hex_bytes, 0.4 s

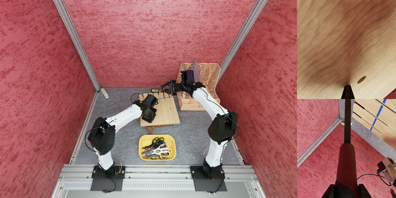R 98 595 577, -84 44 32, 6 66 -75, 29. L 35 751 444, 32 91 27, 49 -40 77, 0. Camera 885, 0 77 63, 100 0 0

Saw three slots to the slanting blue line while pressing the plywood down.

74B7E07837787E98AFFFF8068088028027FA80FFFF
